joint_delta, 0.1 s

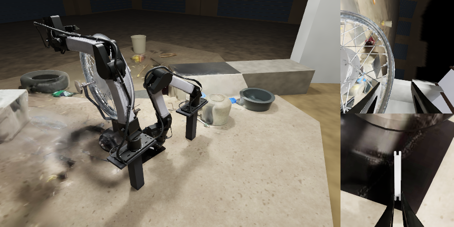R joints 77 148 41 24 18 64, 106 0 26, 33 6 -94, 22 -98 1, 12. L joints 5 101 103 -11 66 -90, 467 139 676, 50 -87 -6, 14 1 99, 56. Camera -580 714 904, 53 -66 -53, -78 -62 0

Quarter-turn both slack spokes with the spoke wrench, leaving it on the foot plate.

R500502497501499501488 L500500500500500500501
